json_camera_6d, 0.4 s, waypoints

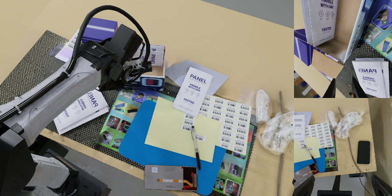R 332 147 452, 23 -3 97, 87 44 -19, 92. L -113 -78 733, -16 -7 98, 14 99 9, 23. Camera 780, 0 -40 -92
{"right": {"position": [0.332, 0.147, 0.452], "rotation": [0.427, -0.895, -0.129, 0.875, 0.445, -0.193], "gripper": 0.092}, "left": {"position": [-0.113, -0.078, 0.733], "rotation": [0.978, -0.148, 0.150, 0.136, 0.987, 0.089], "gripper": 0.023}}

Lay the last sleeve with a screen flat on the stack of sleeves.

{"right": {"position": [0.332, 0.147, 0.452], "rotation": [0.427, -0.895, -0.129, 0.874, 0.445, -0.193], "gripper": 0.092}, "left": {"position": [-0.033, -0.172, 0.776], "rotation": [0.996, 0.060, -0.063, -0.075, 0.958, -0.278], "gripper": 0.022}}
